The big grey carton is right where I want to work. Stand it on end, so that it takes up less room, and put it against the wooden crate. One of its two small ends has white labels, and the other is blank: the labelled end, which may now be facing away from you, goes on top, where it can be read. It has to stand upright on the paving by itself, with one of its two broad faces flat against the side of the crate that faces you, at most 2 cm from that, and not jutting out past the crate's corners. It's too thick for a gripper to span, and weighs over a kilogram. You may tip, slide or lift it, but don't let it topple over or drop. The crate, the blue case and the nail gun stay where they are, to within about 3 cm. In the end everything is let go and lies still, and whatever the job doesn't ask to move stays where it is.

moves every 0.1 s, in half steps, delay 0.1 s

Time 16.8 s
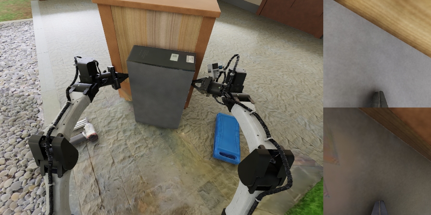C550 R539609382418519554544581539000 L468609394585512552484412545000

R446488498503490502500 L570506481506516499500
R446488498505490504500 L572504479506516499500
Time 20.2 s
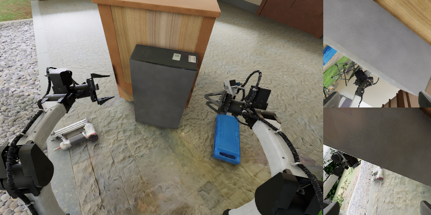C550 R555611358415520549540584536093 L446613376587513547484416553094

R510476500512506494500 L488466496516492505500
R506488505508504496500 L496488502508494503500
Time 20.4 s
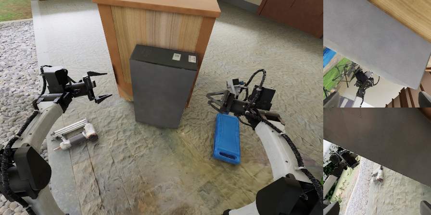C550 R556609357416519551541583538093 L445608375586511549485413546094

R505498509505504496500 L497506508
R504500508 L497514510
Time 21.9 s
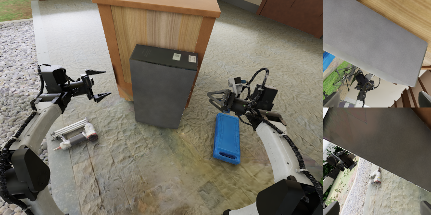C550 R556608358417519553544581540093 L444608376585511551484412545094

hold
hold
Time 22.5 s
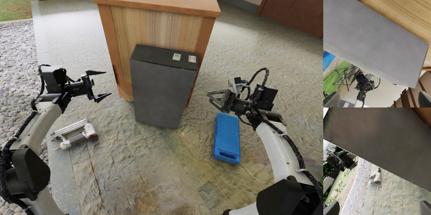C550 R556608358417519553544581540093 L444609376585512551484412546094

hold
hold
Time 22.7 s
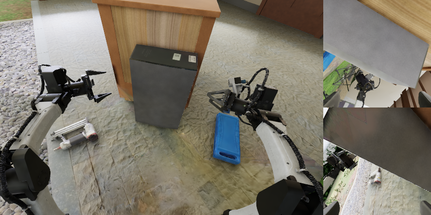C550 R556608358417519553544581539093 L444609376585512551484412546094

hold
hold
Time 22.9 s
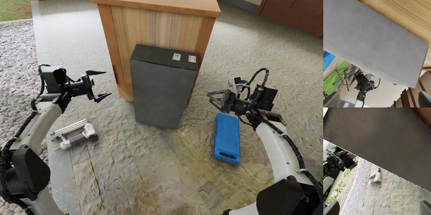C550 R556608358417519553544581539093 L444609376585512551484412546094

hold
hold
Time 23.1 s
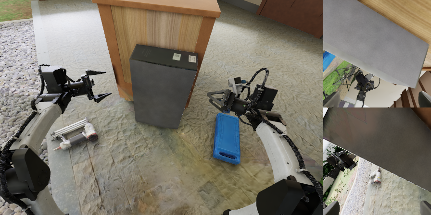C550 R556608358417519553544581539093 L444609376585512551484412546094

hold
hold
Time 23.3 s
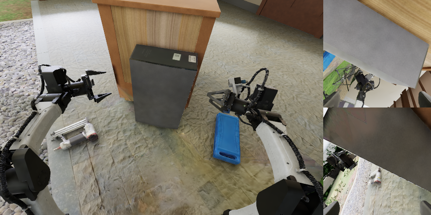C550 R556608358417519553544581539093 L444609376585512551484412546094

done
